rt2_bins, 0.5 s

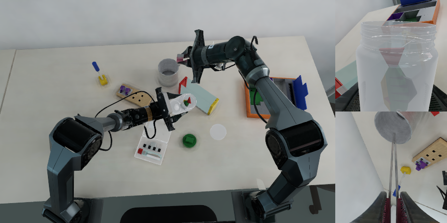R 456 -72 242, 40 60 -69, -90 11 -42, 16. L 357 -68 97, 35 -89 -30, -91 -25 -34, 63. Camera 10 -5 860, 39 -1 -92, -5 -100 -1

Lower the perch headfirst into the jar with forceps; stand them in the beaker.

0 145 137 111 154 148 107 224 128 128 128 128 128 128 196
